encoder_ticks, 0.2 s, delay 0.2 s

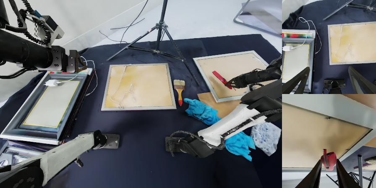R joints -49 144 135 -78 -18 106, 367 -567 60, 26 17 -95, -44 90 4, 34. L joints 12 76 98 -84 5 11, 272 273 309, 48 1 -88, 0 -100 -1, 94. Camera 60 -4 543, 41 4 -91, 4 -100 -2
1495,3686,3582,1157,1845,3260,34,2186,2916,3166,1093,2108,2175,94

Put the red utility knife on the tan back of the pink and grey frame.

1537,3576,3530,1078,1835,3118,0,2186,2916,3166,1093,2108,2175,94
